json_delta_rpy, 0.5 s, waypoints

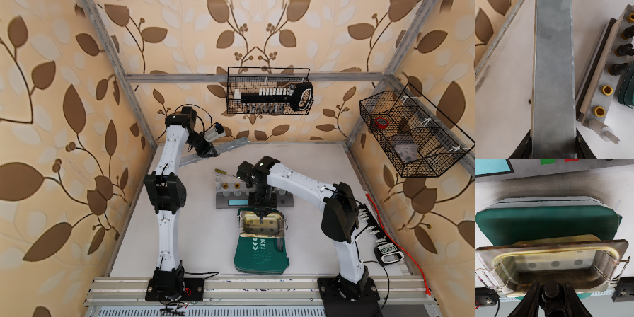R 236 -12 130, -14 -2 -99, -9 -100 3, 26. L 482 186 223, 22 -52 -82, -91 -42 3, 38. Camera -144 71 879, 67 1 -75, 0 -100 -1

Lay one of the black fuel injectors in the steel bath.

{"right": {"position": {"x": -22.7, "y": -10.9, "z": 5.5}, "rotation": {"roll": 2.1, "pitch": 6.6, "yaw": 1.6}, "grip": 0.00}, "left": {"position": {"x": 0.1, "y": -0.3, "z": 0.0}, "rotation": {"roll": 0.0, "pitch": 0.0, "yaw": 0.1}, "grip": 0.00}}
